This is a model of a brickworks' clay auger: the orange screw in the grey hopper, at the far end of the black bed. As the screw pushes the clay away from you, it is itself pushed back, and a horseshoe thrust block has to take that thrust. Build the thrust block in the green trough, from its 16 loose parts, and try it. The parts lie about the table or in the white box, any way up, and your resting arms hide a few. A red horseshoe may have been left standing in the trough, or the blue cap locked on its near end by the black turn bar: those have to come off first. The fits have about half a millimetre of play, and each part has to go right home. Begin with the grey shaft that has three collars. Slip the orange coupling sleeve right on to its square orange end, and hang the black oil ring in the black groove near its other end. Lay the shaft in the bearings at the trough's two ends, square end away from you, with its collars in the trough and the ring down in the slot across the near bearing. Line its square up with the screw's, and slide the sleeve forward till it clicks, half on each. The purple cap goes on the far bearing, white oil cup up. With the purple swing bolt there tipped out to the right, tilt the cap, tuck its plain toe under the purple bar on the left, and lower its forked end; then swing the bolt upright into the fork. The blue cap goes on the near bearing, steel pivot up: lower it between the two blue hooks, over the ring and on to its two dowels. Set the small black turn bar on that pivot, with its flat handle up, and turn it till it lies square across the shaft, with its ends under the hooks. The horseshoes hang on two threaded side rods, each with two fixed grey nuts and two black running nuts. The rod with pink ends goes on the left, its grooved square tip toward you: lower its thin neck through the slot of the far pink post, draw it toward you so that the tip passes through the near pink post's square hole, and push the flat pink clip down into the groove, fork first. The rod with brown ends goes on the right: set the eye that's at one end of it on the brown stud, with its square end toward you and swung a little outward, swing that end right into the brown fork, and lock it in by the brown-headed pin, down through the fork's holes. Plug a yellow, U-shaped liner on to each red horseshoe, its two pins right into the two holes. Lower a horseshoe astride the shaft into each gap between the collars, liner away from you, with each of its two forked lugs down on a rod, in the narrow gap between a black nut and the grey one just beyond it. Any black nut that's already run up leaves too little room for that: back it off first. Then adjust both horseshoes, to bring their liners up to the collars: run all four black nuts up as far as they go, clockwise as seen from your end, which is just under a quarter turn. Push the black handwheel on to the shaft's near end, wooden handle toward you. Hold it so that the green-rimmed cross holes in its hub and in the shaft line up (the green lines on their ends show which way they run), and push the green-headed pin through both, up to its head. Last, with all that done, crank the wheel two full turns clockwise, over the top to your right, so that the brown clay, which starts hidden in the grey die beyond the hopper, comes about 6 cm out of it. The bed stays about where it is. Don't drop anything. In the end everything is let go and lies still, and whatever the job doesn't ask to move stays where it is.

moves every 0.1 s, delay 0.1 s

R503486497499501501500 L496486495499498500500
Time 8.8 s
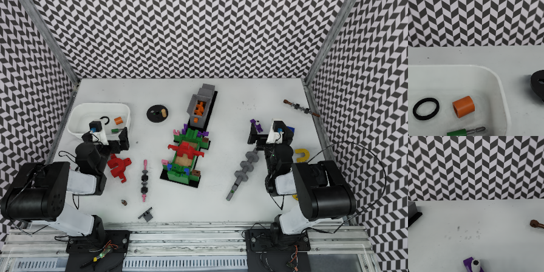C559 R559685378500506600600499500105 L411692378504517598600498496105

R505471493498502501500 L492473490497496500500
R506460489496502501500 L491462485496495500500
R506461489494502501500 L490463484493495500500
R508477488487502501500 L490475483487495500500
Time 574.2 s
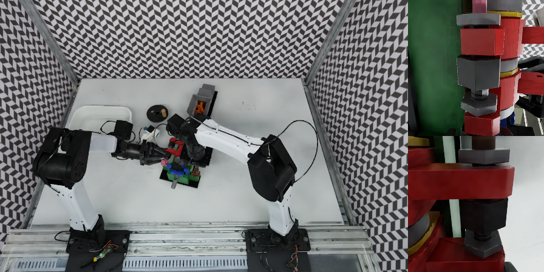C559 R493703343504600503597497475022 L466702352598517491517402496024

R499500500500500500479 L500500500500500500477
R499500500500500500479 L500500500500500500477
R499500500500500500479 L500500500500500500477
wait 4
R499498501502500508490 L500500501503500508490
R498495502505500516490 L499500502506499516490
R497494501507499524490 L498499504509499523490
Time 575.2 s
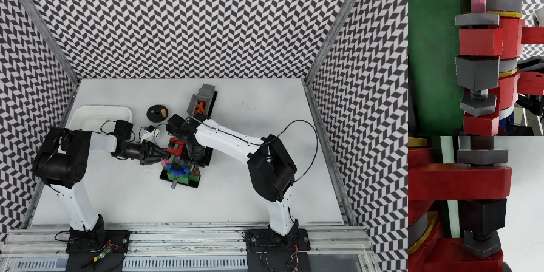C559 R493703343500600504597501475022 L466702352597520491520402495024

R496492502508499527490 L497499504510498528490
R496492502508499527490 L497499504509498528490
R496492502508499527490 L497499504509498527490
R496492502508499527490 L497499504508498526490
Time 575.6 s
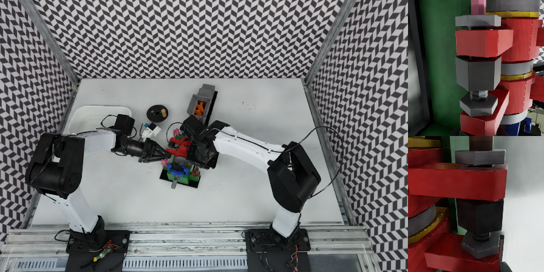C559 R493703344471595512592531477022 L466702352587549494548413488024

R496492503508498527490 L496499504509498526490
R496492503508498526490 L496498504509498526490
R496492502508498526490 L496498504509498526490
R496492502508499527490 L496498505509498526490
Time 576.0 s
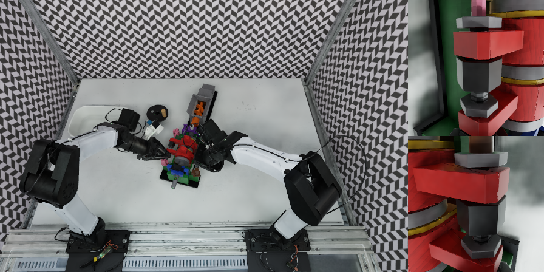C559 R493703344452586516584551479022 L465703352574567497566426483024

R497492502508500527490 L496498505509498526490
R497492502508500527490 L495497505509498525490
R497492502508499527490 L495497505510498525490
R497495501507499524490 L495500504508498523490
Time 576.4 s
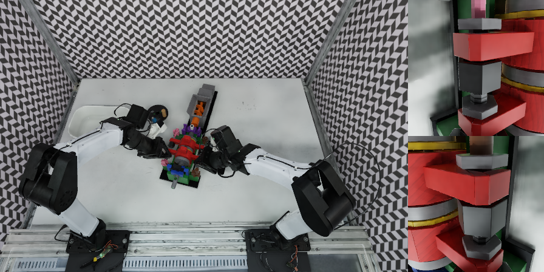C559 R492703344430568522566573483022 L465703352553585502583449478024

R498498501505499521490 L495502504507498521490
R498501500504500518490 L495504504506498519490
R498501500503500514490 L495505503504498514490
R498501500503500516490 L495504504505499517490
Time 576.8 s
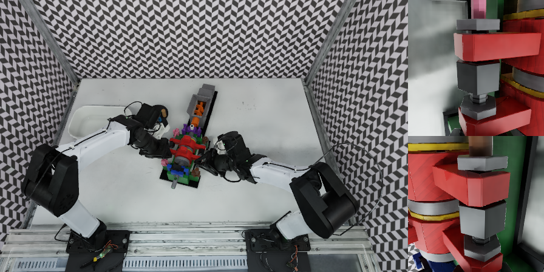C559 R492703344420554524553584486022 L465703352538592506590464476024

R499501500504500519490 L495504504506499520490
R499500500505500520490 L496504503506499521490
R499500500505500518490 L495504503506498520490
R499500500504500516490 L495504503506499518490
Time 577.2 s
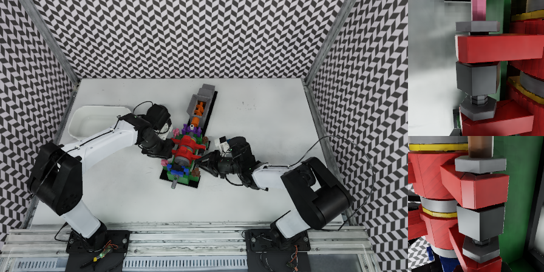C559 R492702345411537525536593491022 L465703353520597511595483475024

R500500500504501515490 L495503503505499517490
R500500500504501514490 L496503503505499516490
R501500500503501513490 L497503502505499516490
R501500501504502513490 L498503500505500515490
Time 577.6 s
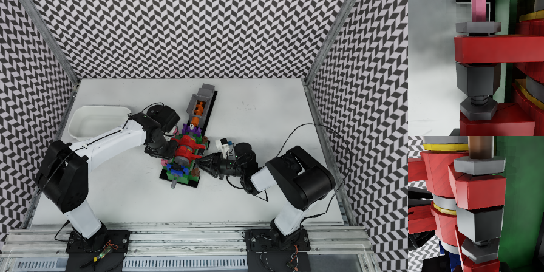C559 R492702345406523526522597494022 L464703353507599515597497475024

R501500501504502513490 L500502499504500513490
R501500500503502509490 L500502499503500509490
R502500501501502504490 L500502499502501506490
R502501501 L501502499501501503490
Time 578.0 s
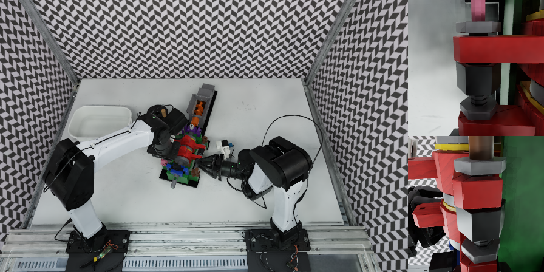C559 R492702345404511526511599497022 L464703353498598518597506475023

R502502501 L501502500
R502502501 L502502500
R502502501 L502502500
R501502501 L501502500
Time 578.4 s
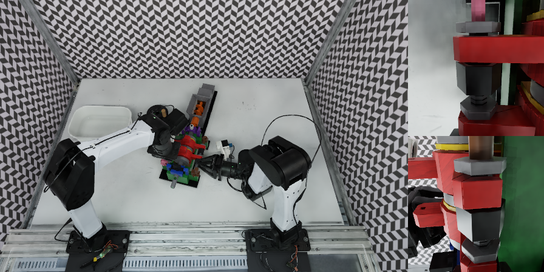C559 R492702345404511526511599497022 L464703353497598518596507475023

R501502501 L501502500
R502502501 L501502499
R502502501 L501502499
R500500500500500500490 L500500500
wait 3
R500500500500500500523 L500500500500500500514
R500500500500500500523 L500500500500500500508
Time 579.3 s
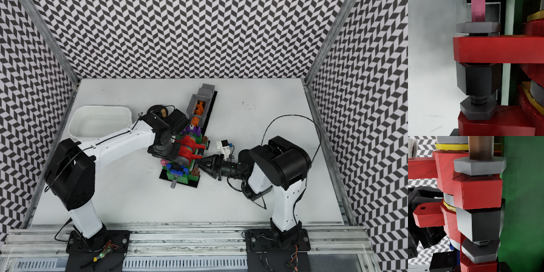C559 R492703345404512527512599497034 L465703353496598518596508474029

R500500500500500500519 L500500500500500500506
R500496498 L498498502
R501495497 L499495502499499495500
R502496497 L500494502499499492500
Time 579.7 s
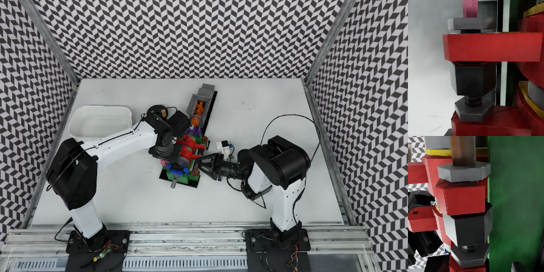C559 R492704346405513527513599495043 L465704353496598518596509473031

R507496496 L501491500498499490500
R510495494 L500487499498499489500
R511495494 L500486497499500490500
R509493493503498502500 L500483497500500490500
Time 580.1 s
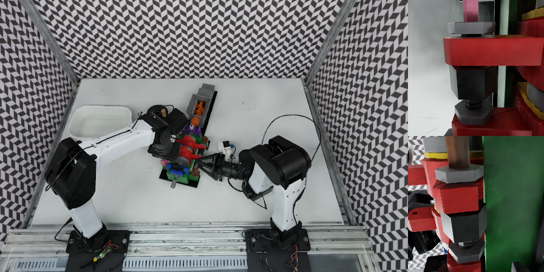C559 R494704346405514528513599494043 L465703353502599516596502474031

R508492492503498501500 L499484496500500491500
R508492492503497501500 L497484495499500492500
R509492492503497501500 L497484495499500492500
R506491493504497501500 L497486495499500493500
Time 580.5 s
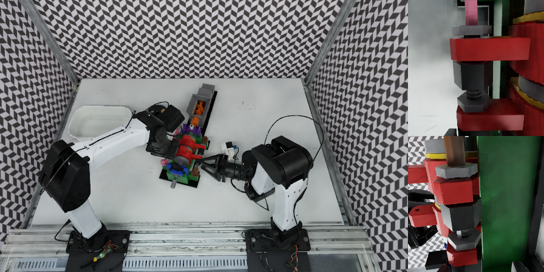C559 R496704345405514529513599493043 L465700353507599516596497473031

R503492492504497501500 L497489495499499495500
R501491492505496501500 L497491495499499496500
R500491493505497501500 L497492495499499497500
R500491494505497502500 L496492496499499497500
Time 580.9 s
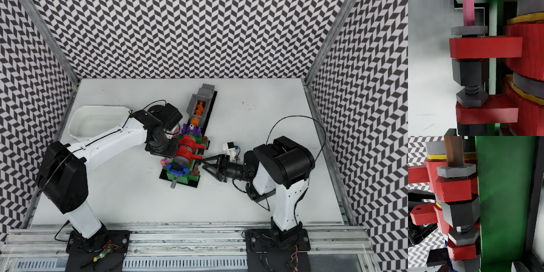C559 R497704345405514529513599493043 L466699353510598515596495473031

R500491494504497502500 L496492496500499497500
R500491495504497502500 L496493497
R500492497504498501500 L498496497
R500494499503499501500 L499500498
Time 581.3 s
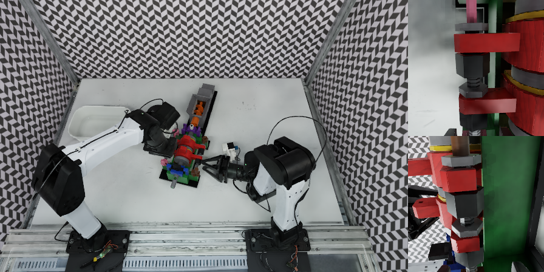C559 R497702343404512527512599496043 L465696352512598516596492474031

R500498500 L499503498
L499503499
hold
R500502500
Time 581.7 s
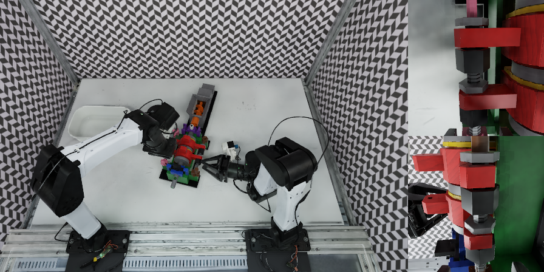C559 R497701343404511527511599498043 L465697352512598515596492474031

R500503500
R500503500
R500503500
R500503500
R500503500
R500502500
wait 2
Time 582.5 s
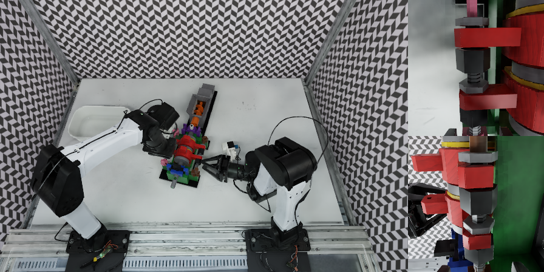C559 R497702343404511526511599498043 L465697352512598515596492474031

hold
R507493499499500499500 L499492500500500498500
R513486498498500498500 L498484500500500495500
R517478501499500496500 L498485503500499488500
R516475502500499495500 L500485506501499481500
R514485500497498492500 L501489506500500477500
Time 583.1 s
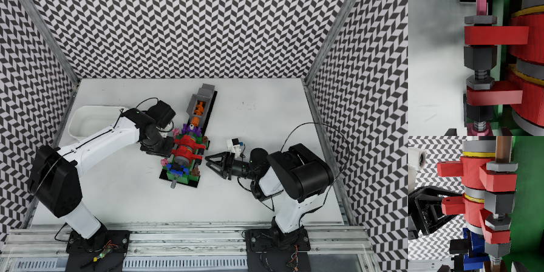C559 R502694345405511530512599500043 L462695352518597514596485477031

R514493498494497490500 L504493506500501476500
R513496497492497489500 L508495507500502474500
R514496496492497488500 L510495508500502473500
R514496496491498487500 L510493509501502473500
